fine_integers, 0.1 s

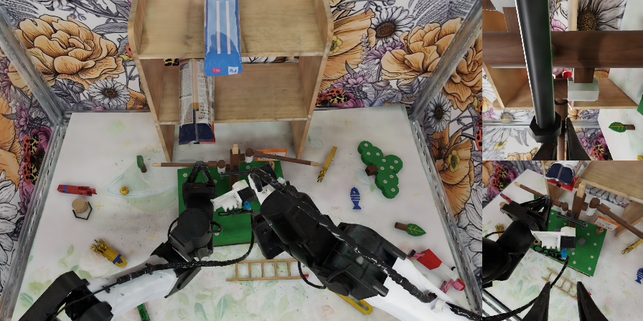R 264 -39 298, 63 36 -69, 50 -87 0, 30. L 408 91 229, 100 2 2, 2 4 -100, 8. Camera -8 14 926, 53 -2 -85, -2 -100 1
26383,-3931,29815,-26285,-7048,-11193,3008,40792,9067,22927,-11787,11964,-11748,817

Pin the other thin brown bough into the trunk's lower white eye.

26387,-3924,29799,-26307,-7059,-11170,3002,40763,9022,22802,-11797,12030,-11690,4790
